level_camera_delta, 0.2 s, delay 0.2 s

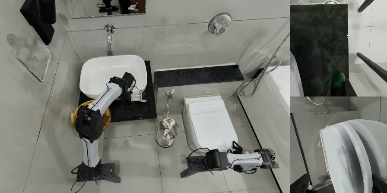R 643 1278 308, 10 33 94, -9 94 -33, 94. L -102 869 454, 23 97 -3, 6 -4 -100, 22. Camera 986, -2 86 52, 100 2 0

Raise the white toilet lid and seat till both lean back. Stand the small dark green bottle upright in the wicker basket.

R505495501501499497499 L403466491505491498495
